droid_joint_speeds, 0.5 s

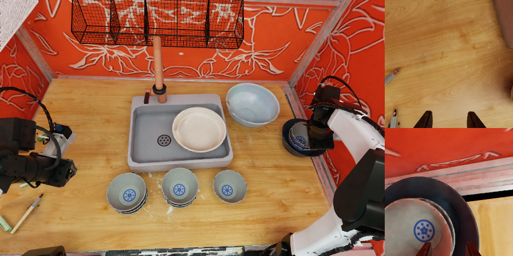R joints -18 101 79 -51 25 78, 346 -490 117, 11 -48 -87, -97 12 -19, 32. L joints 5 63 52 -58 7 19, 239 306 145, 37 -10 -92, -25 -97 0, 34. Camera 0 0 717, 56 -7 -83, -3 -100 7

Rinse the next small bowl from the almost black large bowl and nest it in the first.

[0.00, 0.10, -0.03, 0.06, 0.01, 0.08, 0.65, 0.00, 0.00, 0.00, 0.00, 0.00, 0.00, 0.63]
